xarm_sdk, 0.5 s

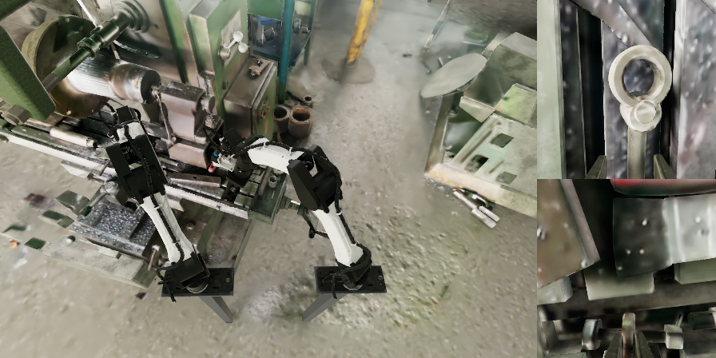R 347 125 13, 11 25 -96, 89 -46 -2, 10. L 462 473 24, 33 21 -92, 91 -33 25, 34. Camera -194 47 901, 53 -3 -85, -2 -100 3
right.set_servo_cartesian([346.7, 125.0, 13.1, -178.9, -15.7, 62.4])
right.set_gripper_position(90)
left.set_servo_cartesian([462.3, 473.3, 23.8, 164.8, -17.6, 74.6])
left.set_gripper_position(303)

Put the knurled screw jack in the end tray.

right.set_servo_cartesian([347.3, 125.3, 70.4, -179.2, -16.4, 62.5])
right.set_gripper_position(0)
left.set_servo_cartesian([435.5, 471.9, 88.6, 162.4, -18.4, 75.5])
left.set_gripper_position(312)
